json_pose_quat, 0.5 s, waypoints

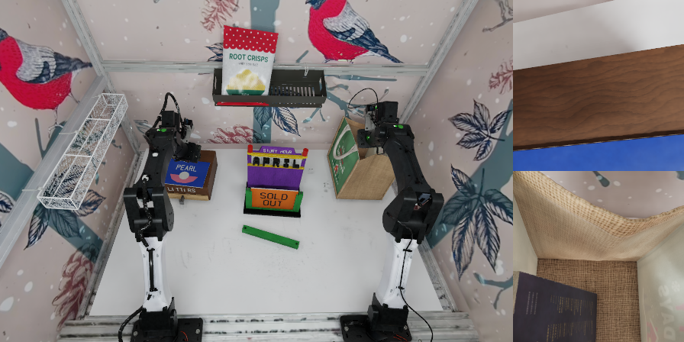R 587 -372 224, 66 -12 -75, -2 -99 14, 21. L 574 300 155, 49 -11 -86, -23 -97 0, 80. Camera -128 72 919, 63 -3 -78, -2 -100 2
{"right": {"position": [0.587, -0.372, 0.224], "rotation": [0.070, 0.934, 0.013, 0.350], "gripper": 0.021}, "left": {"position": [0.574, 0.300, 0.155], "rotation": [0.029, 0.959, -0.113, 0.259], "gripper": 0.080}}

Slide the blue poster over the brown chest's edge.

{"right": {"rotation": [0.070, 0.934, 0.012, 0.351], "gripper": 0.022}, "left": {"position": [0.572, 0.301, 0.147], "rotation": [0.028, 0.962, -0.107, 0.250]}}
